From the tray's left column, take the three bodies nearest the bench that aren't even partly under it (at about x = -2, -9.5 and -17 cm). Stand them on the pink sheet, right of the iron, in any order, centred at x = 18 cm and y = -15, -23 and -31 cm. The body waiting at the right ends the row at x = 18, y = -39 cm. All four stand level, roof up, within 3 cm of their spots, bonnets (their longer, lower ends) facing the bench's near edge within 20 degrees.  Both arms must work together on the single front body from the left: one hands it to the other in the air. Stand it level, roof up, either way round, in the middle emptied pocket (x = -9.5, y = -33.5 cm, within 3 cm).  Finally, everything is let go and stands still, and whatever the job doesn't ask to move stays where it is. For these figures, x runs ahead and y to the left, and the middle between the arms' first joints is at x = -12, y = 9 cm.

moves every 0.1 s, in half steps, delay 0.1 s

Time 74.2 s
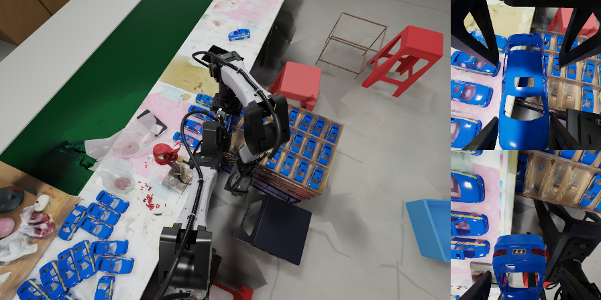C569 R501668351497599488598500478056 L495671337515566573598500480053

R500500504502500499488
R501500502502500499494 L496500500
R501500502502500499494 L496500500
R501500502502500499494 L496500500
R501500502500500500504
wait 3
L497500499500498500518
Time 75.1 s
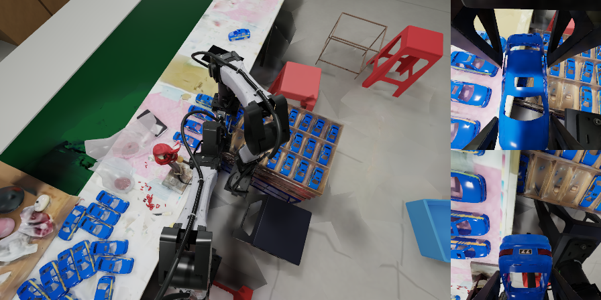C569 R500668351497599488598500478050 L496671337516566573598500479053

L497500499500498500518
L497500499500498500514
hold
hold
